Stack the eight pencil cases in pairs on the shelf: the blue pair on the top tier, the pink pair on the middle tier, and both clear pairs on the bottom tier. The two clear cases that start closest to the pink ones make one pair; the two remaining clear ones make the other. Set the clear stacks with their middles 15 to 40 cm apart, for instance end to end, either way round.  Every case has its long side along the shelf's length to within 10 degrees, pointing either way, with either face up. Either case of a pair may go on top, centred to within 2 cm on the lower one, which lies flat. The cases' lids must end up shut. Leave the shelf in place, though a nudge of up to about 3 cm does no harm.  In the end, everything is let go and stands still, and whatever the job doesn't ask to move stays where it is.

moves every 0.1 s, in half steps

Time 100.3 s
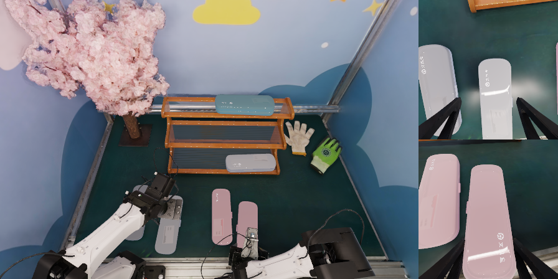C552 R534717303514570570598497483071 L460706331505592538599500487092

R486428505 L507508419519488497500
R465438522501492502490 L499520417515486498500
R450452539502488501490 L490532419512484501500
R434468553502482499490 L481544431508482502500
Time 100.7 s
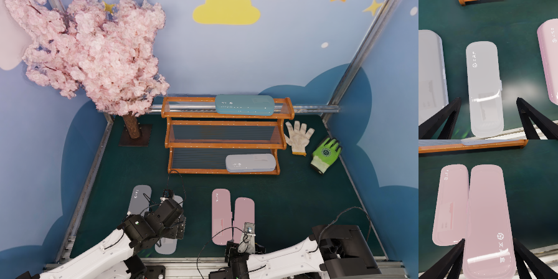C552 R530711305512572568599499483071 L465707318510588547599498484092

R424476554504478499490 L473546447503480503500
R421482547506478502490 L470540465501480504500
R427486543506478500490 L473538478501482504500
R436486539508482502490 L477538484501488504500
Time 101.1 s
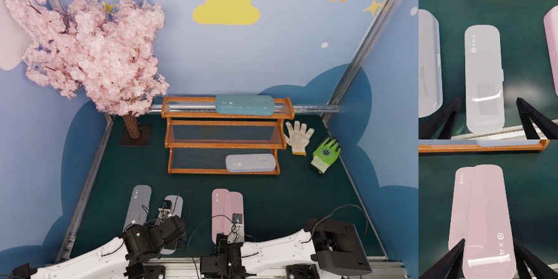C552 R521711311509573568600497490071 L464711312507587548599498489092

R441482536507484504490 L478538488501490502500
R448482532509486504490 L484532492501492502500
R458480524507490504490 L490522497502494501500
R464486519507492504490 L492518498
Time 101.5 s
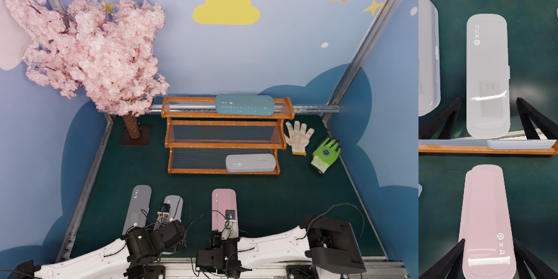C552 R517712314505573568600497495071 L463715311506588548600498491092

R468492518507494504490 L492520500
R471496517507494506490 L490524497
R473496516507496506490 L490524497
R476500512505496505490 L490518497
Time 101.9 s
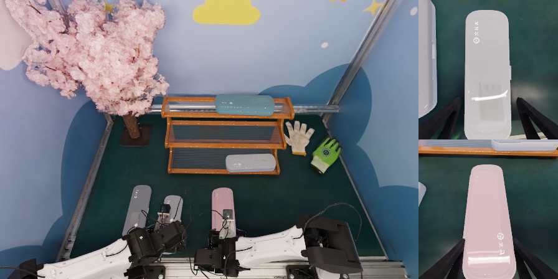C552 R515713315504571570600498497071 L463716311506588548600498492092

R480504511503496503490 L490514497
R485504510 L490512497
R488502507 L490512497
R490500506 L488512497
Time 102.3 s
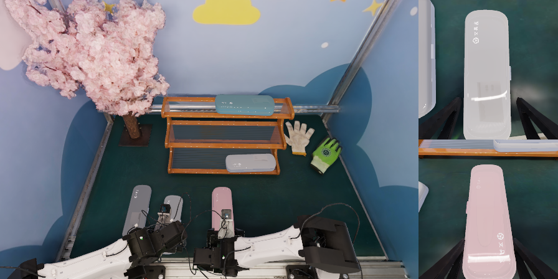C552 R514713316503571571600499497071 L463716312506588548600498492092

R493500504 L488512497
R493500504 L488512497
R493500504 L488512497
R493500504 L488512497
R493500504 L488512497
R493500504 L488512497
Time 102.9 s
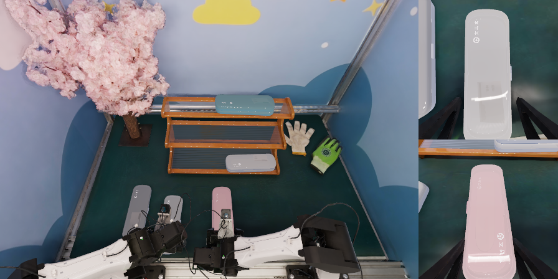C552 R513713316502571571600498498071 L462717311505588548600498492092

R495500503 L490510497
L496504499
hold
hold
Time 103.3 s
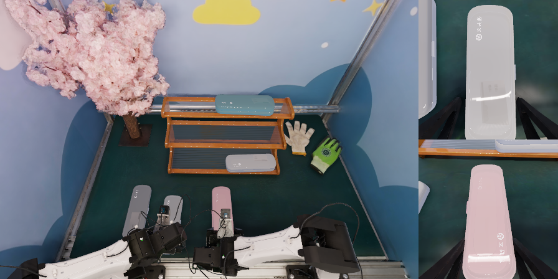C552 R513713316502570571600498499071 L461718311504587548600499493092

hold
R498500499500500500522 L500500500502500501460
R498500499499500502522 L498500499502500501460
R498500499499500502520 L498500499500500500460
